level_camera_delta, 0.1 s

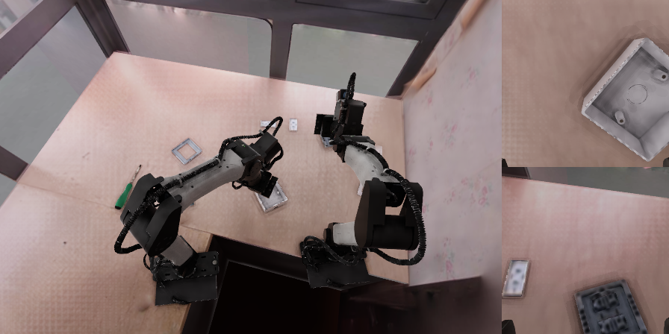R 263 707 565, 6 57 82, 100 0 -7, 93. L -8 766 357, 7 98 19, 90 2 -44, 94. Camera 865, -2 88 48, 100 2 0

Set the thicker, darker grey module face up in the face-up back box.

R500500500500500500501 L429489496506438498501
